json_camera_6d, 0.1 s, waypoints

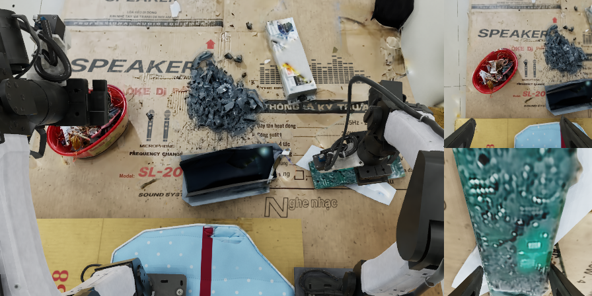R 308 43 856, 5 37 93, -14 -92 37, 67. L -229 -74 598, 5 -15 99, 100 1 -5, 92. Camera 854, -5 -35 -93
{"right": {"position": [0.308, 0.043, 0.856], "rotation": [-0.990, 0.144, -0.007, -0.136, -0.919, 0.371], "gripper": 0.067}, "left": {"position": [-0.229, -0.074, 0.598], "rotation": [0.001, -0.988, -0.153, 0.999, 0.009, -0.051], "gripper": 0.092}}

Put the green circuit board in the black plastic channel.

{"right": {"position": [0.302, 0.025, 0.833], "rotation": [-0.989, 0.145, -0.010, -0.138, -0.917, 0.375], "gripper": 0.026}, "left": {"position": [-0.229, -0.075, 0.598], "rotation": [0.001, -0.988, -0.154, 0.999, 0.009, -0.051], "gripper": 0.092}}
